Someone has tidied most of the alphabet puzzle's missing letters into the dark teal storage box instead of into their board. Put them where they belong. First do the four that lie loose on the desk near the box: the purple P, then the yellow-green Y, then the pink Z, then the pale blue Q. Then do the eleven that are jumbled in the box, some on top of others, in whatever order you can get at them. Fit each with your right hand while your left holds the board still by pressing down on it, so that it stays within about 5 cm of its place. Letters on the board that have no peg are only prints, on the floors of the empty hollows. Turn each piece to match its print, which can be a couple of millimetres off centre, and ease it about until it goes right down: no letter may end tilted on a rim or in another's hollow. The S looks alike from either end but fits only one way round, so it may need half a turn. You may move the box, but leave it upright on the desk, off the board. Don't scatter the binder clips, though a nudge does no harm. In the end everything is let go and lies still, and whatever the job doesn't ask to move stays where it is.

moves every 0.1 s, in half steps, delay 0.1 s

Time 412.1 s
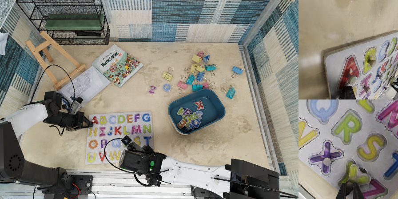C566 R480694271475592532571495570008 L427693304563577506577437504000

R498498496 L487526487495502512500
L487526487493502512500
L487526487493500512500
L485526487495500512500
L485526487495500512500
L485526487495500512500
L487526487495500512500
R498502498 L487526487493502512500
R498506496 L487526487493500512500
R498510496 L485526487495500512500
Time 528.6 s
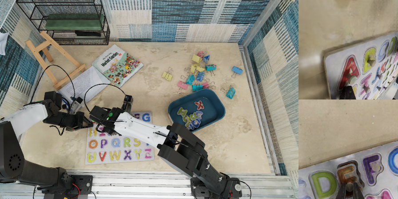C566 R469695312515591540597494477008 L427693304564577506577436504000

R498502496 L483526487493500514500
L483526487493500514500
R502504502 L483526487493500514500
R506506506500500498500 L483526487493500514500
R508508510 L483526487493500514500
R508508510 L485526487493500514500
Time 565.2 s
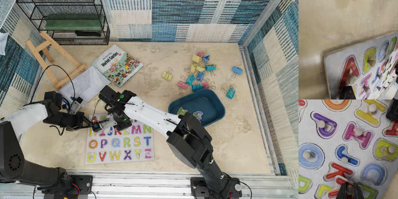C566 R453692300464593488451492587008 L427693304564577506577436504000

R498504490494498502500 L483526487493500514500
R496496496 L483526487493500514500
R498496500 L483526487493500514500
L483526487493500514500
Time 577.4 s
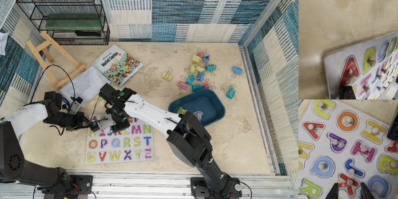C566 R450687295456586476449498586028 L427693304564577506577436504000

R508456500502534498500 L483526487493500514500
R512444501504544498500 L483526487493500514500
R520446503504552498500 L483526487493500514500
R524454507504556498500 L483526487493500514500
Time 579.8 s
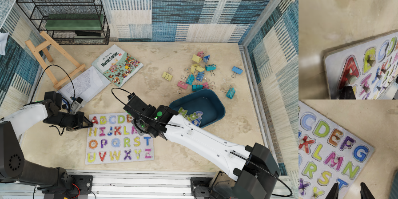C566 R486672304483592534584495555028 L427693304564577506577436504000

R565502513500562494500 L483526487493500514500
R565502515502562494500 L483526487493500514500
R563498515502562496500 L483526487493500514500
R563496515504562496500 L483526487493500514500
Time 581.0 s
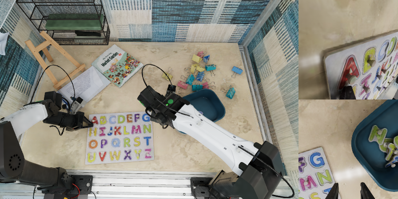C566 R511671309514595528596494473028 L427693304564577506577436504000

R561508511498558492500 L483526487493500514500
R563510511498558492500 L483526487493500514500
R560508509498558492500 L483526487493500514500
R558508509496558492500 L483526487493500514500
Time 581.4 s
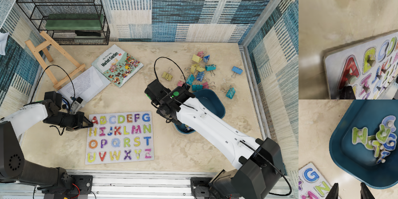C566 R520671311520595521584494447028 L427693304564577506577436504000

R558508507496558492500 L483526487493500514500
R558510505494556492500 L483526487493500514500
R558512503494556494500 L485526487493500514500
R556512501494556494500 L485526487493500514500
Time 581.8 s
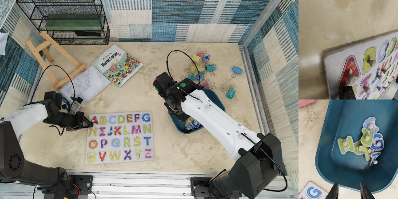C566 R528671314526596514566493425028 L427693304564577506577436504000

R556514499492556496500 L483526487493500514500
R554516500492556496500 L483526487493500514500
R550518498492552498500 L483526487493500514500
R542520496492546498500 L483526487493500514500
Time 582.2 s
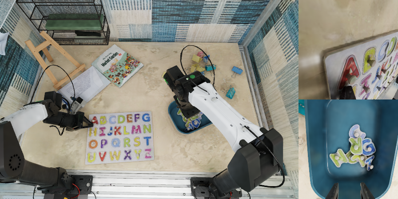C566 R537672315527596505542492410028 L427693304564577506577436504000

R534520494492540496500 L483526487493500514500
R522516493492526496500 L483526487493500514500
R516518493494522496500 L483526487493500514500
R514520491494518496500 L483526487493500514500
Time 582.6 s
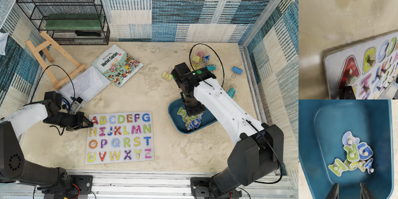C566 R541673316526597499525492403028 L427693304564577506577436504000

R516524493494520496500 L483526487493500514500
R518528493492520494500 L483526487493500514500
R518532493492520494500 L483526487493500514500
R516530493492518494500 L483526487493500514500
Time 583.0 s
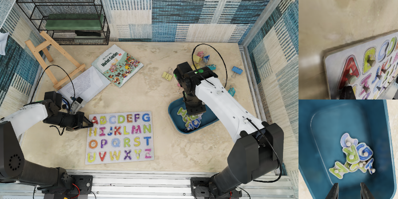C566 R543674316525597496516492402028 L427693304564577506577436504000

R512524493494512496500 L483526487493500514500
R510520492494508496500 L483526487493500514500
R508520492494504494500 L483526487493500514500
R508520492494502494500 L483526487493500514500
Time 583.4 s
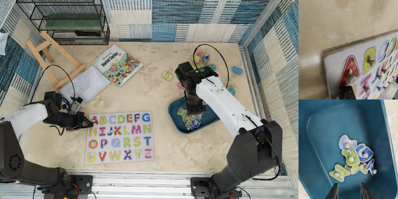C566 R544676316524597494511491401028 L427693304564577506577436504000

R508518492494502494500 L483526487493500514500
R508518492494502494500 L485526487493500514500
R506512494496500494500 L485526487493500514500
R504504498 L483526487493500514500
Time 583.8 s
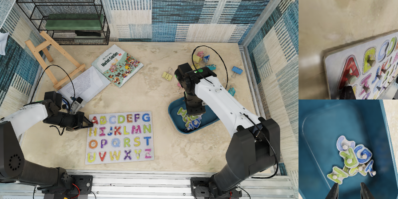C566 R544678315525596491509489401028 L427693304564577506577436504000

R504500500 L483526487493500514500
R504498500 L483526487493500514500
L483526487493500514500
L483526487493500514500
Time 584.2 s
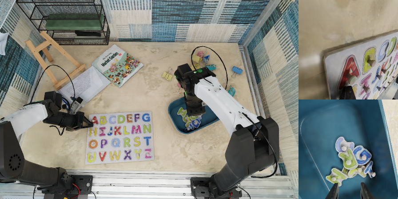C566 R544678315526596491509488401028 L427693304564577506577436504000

L483526487493500514500
L483526487493500514500
L483526487493500514500
L483526487493500514500
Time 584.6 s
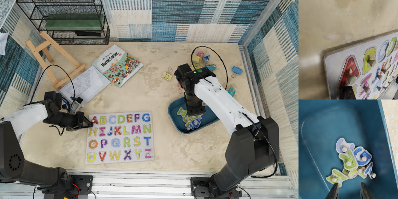C566 R545678315527596491509489401028 L427693304564577506577436504000

R504524498 L483526487493500514500
R508544498500502502500 L483526487493500514500
R508554500 L483526487493500514500
R504548510506502504500 L483526487493500514500
R501536516508500504500 L483526487493500514500
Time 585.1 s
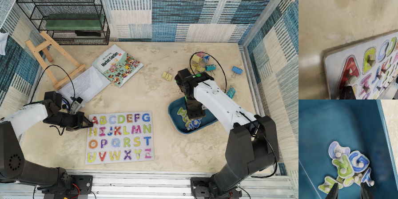C566 R546684312528595489508486401028 L427693304564577506577436504000

R499532516508500504500 L483526487493500514500
R499526516506500502500 L483526487493500514500
R501524514 L483526487493500514500
R503522512 L485526487493500514500
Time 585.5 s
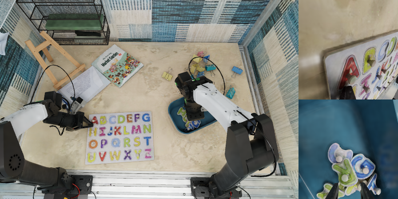C566 R546689313527596491508488401028 L427693304564577506577436504000

R502518510 L485526487493500514500
R502518508 L483526487493500514500
R502518508 L483526487493500514500
R502516508 L483526487493500514500
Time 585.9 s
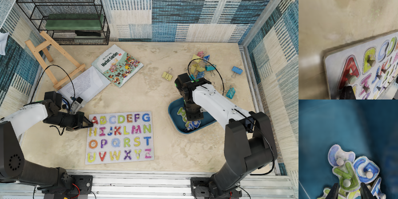C566 R547691313527596491508489401028 L427693304564577506577436504000

R502510508 L483526487493500514500
R500506508 L483526487493500514500
R500504506 L483526487493500514500
R502504506 L483526487493500514500
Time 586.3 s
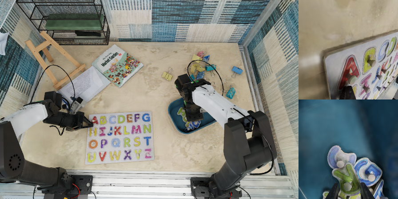C566 R547693313527596491508489401028 L427693304564577506577436504000

R502504506 L483526487493500514500
R502502504 L483526487493500514500
L483526487493500514500
L483526487493500514500
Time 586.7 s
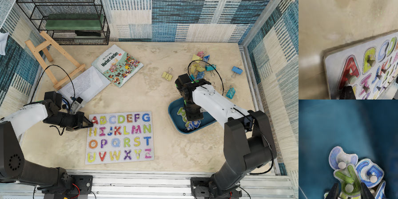C566 R547693314527596492508489401028 L427693304564577506577436504000

L483526487493500514500
L483526487493500514500
L483526487493500514500
L483526487493500514500
L483526487493500514500
R500500500500500500494 L485526487493500514500
R500500500500500502494 L485526487493500514500
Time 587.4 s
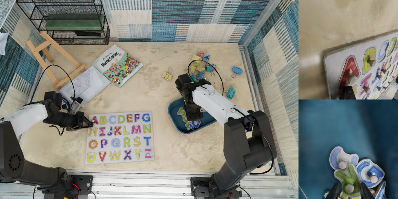C566 R547693314527596492508489401027 L427693304564577506577436504000

R500500500500500502488 L483526487493500514500
R498500500500500500488 L483526487493500514500
R498500500500500500490 L483526487493500514500
R496500500500500500493 L483526487493500514500
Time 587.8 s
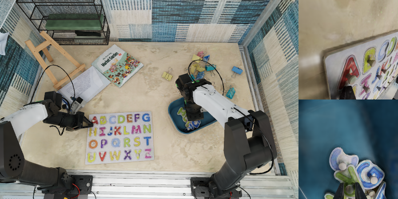C566 R547693314527596492508489401012 L427693304564577506577436504000

R496500500500500502494 L483526487493500514500
R496500500500500502495 L483526487493500514500
R498500500500500500495 L483526487493500514500
R496500500500500500495 L483526487493500514500
R496490500500500500504 L483526487493500514500
R498480500 L483526487493500514500
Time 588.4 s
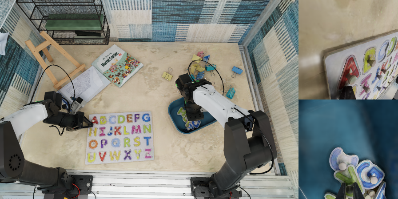C566 R547693314527596492508489401009 L427693304564577506577436504000

R496454500 L483526487493500514500
R494430502 L483526487493500514500
R492410502 L483526487493500514500
R494402494 L485526487493500514500
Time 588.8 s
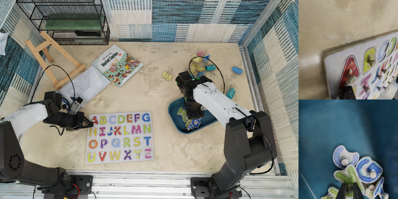C566 R547689315527596492508489401009 L427693304564577506577436504000

R497424486 L485526487493500514500
R501448484 L483526487493500514500
R501470482 L483526487493500514500
R499476488 L483526487493500514500
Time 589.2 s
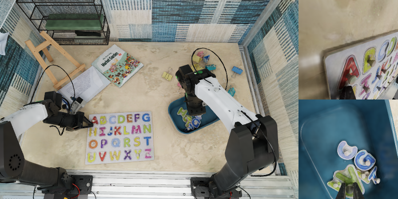C566 R546681316527596491509489401009 L427693304564577506577436504000

R500478494 L483526487493500514500
R498478496 L483526487493500514500
R498478498 L483526487493500514500
R498482500 L483526487493500514500
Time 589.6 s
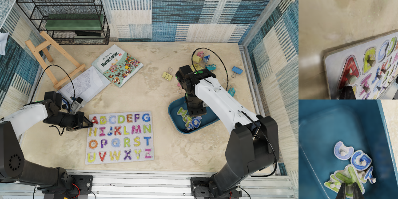C566 R546680314528596490508488401009 L427693304564577506577436504000

R498490500 L483526487493500514500
L483526487493500514500
L483526487493500514500
L483526487493500514500
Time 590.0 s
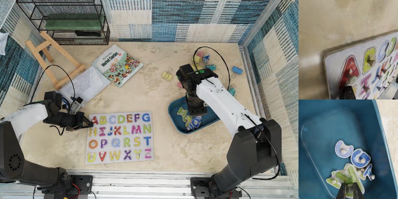C566 R546678314527596492508489401009 L427693304564577506577436504000

L483526487493500514500
L483526487493500514500
L483526487493500514500
L483526487493500514500
L483526487493500514500
L483526487493500514500
L485526487493500514500
R498490500500484500500 L485526487493500514500
R496478500500468500500 L483526487493500514500
R490466498502454500500 L483526487493500514500
R488458497504446500500 L483526487493500514500
R484456493504444498500 L483526487493500514500
